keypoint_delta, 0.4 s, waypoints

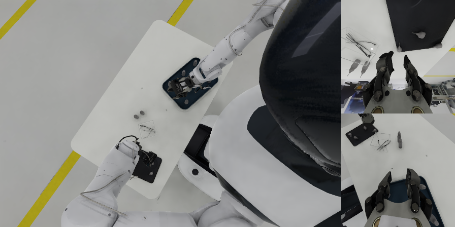R 5 850 258, -74 55 -38, -45 1 89, 40. L -198 905 -33, -8 100 5, -52 0 -86, 25. Camera 972, 0 98 18, 100 0 0

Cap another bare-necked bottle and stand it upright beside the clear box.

R596500568515500483501500485 L500522498497500496503500504
